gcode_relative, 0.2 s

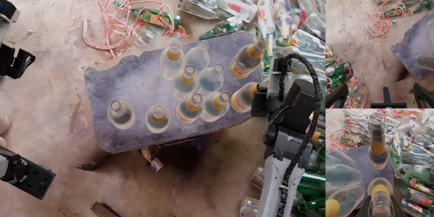R 486 -219 225, 61 32 -73, 43 -90 -3, 28. L 278 350 313, 45 -1 -89, -2 -100 0, 93. Camera 168 -89 1078, 18 9 -98, 45 -90 0

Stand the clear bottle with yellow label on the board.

T1 G91 G1 X-0.2 Y-0.3 Z0.2 A0.0 B0.0 C0.0 S0.0
